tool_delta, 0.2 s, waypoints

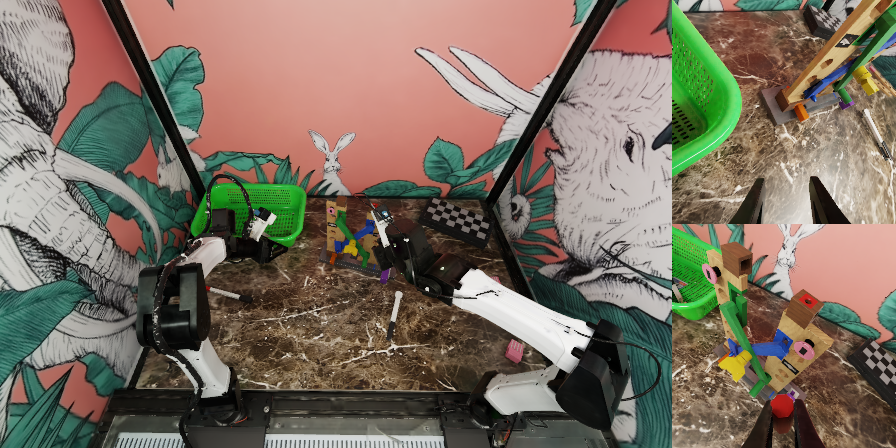R 128 614 468, -21 51 84, 90 -23 36, 14. L -159 737 521, 76 53 37, 63 -45 -64, 32. Camera 879, 1 77 64, 100 -1 0

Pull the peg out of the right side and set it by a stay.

R469500490503487487486 L500500500500500500501
